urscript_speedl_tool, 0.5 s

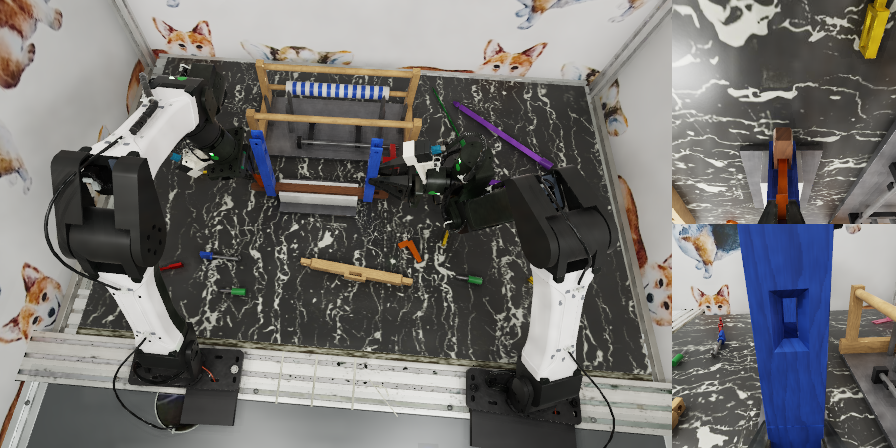R 80 687 404, -100 -1 8, 8 -2 100, 22. L -173 712 421, 33 94 0, 4 -2 100, 6. Camera 801, 1 92 40, 100 -1 0

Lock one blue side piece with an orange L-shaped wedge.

speedl(in_tool([0.000, 0.000, 0.000, 0.00, 0.00, 0.00]), a=5) # right
rq_move(255) # right
speedl(in_tool([0.011, 0.002, 0.027, 0.04, 0.05, 0.00]), a=5) # left
rq_move(255) # left
